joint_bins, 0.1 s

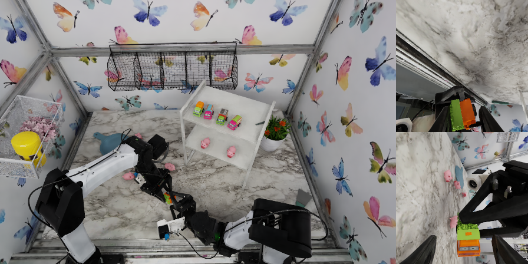R joints 73 92 19 61 27 -69, 185 28 123, 70 69 -19, 32 -6 94, 67. L joints -36 102 81 -71 31 -97, 205 54 130, -33 -39 -86, 86 -50 -10, 34. Camera -122 -61 893, 63 -1 -77, -1 -100 0

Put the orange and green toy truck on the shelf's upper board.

128 128 128 128 128 128 196 128 128 129 127 128 129 87
